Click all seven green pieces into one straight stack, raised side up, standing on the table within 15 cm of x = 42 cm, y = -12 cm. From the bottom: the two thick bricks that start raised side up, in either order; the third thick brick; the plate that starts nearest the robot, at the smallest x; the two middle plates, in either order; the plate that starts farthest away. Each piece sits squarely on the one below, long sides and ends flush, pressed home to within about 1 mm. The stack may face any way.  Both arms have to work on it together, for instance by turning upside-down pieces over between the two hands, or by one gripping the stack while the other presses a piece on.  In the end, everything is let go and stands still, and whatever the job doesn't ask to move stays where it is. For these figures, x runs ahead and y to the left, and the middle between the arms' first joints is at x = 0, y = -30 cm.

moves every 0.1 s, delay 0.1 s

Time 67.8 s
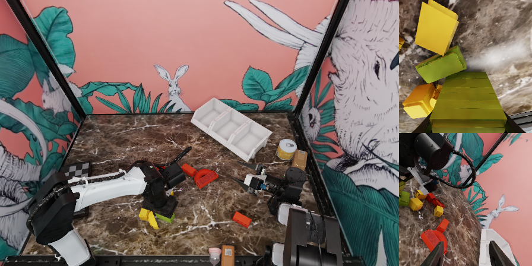C550 R525671349411500545535437569053 L461708326499600497593500463063

L501461499503500495490
L503447500505501493490
L501451506505490493490
L496464509503480495490
L490485512500471498490
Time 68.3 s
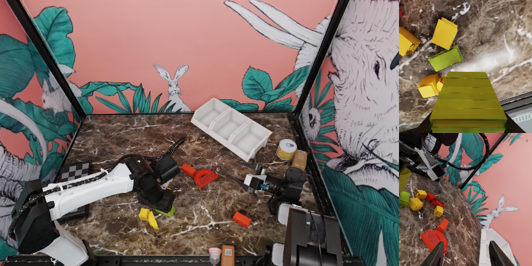C550 R525671349411500545535437569053 L462692327508600503595494468063

L488497515499466499490
L490504518499470500490
L491509518499475501490
L494513515498484502490
L495517512497491503490
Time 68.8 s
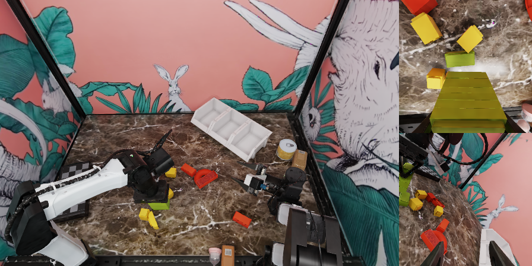C550 R525671349411500545535437569053 L457693332506600504600494501063

L497515508498496503490
L499510505
L500505504
L500504504
L500504504
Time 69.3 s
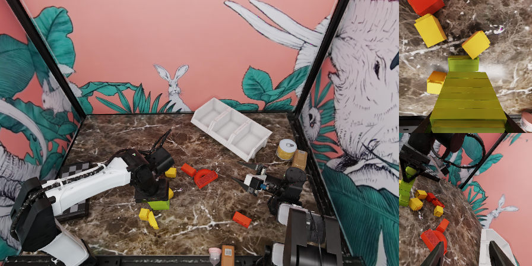C550 R525671349411500545535437569053 L457695333504600503600495504063

L500504504
L500504504
L500504504
L500504504
L500504503
L500502503
L500500502
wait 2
L500503504500499500490
L499506507
L499510507498498501490
